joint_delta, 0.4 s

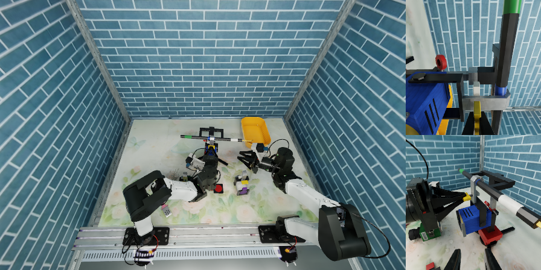R joints 7 67 27 30 -57 -9, 292 -131 210, 44 89 -11, 90 -45 0, 27. L joints -59 101 44 60 -55 -88, 334 8 208, 100 -9 3, -3 0 100, 7. Camera -127 61 877, 64 -2 -77, -2 -100 1

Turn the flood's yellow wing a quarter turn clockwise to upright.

L500501501497498658493
